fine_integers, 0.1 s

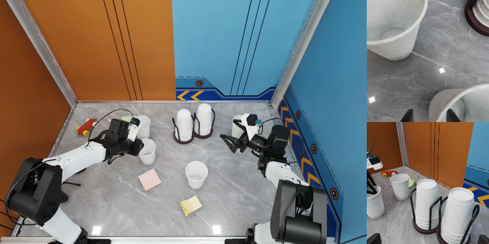R 375 -239 230, 63 77 -7, 77 -64 -2, 93. L 393 141 93, 54 -32 -78, -39 -92 11, 32. Camera -129 -60 878, 64 0 -77, 0 -100 0
37503,-23854,22953,-17704,-8155,-16286,9283,39333,14066,9262,27188,-4975,9192,3151

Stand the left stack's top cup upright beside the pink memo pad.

37496,-23852,22950,-17709,-8145,-16252,9324,39106,14047,11831,27226,-4976,9167,3232
